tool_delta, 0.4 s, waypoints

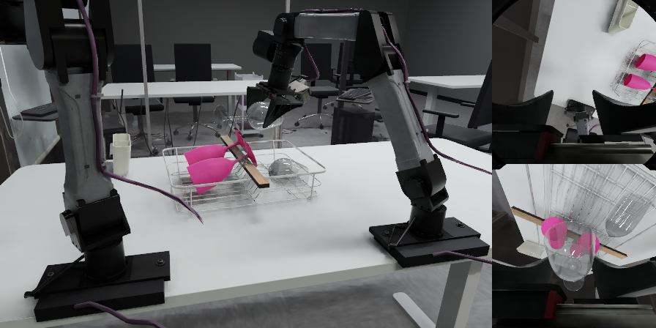R 36 208 943, -22 97 11, 56 22 -80, 77. L -430 76 704, -29 86 42, 83 1 55, 87. Camera 401, 0 34 94, 100 0 0

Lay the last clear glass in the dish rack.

R544516564468493534496 L500500500500500500501
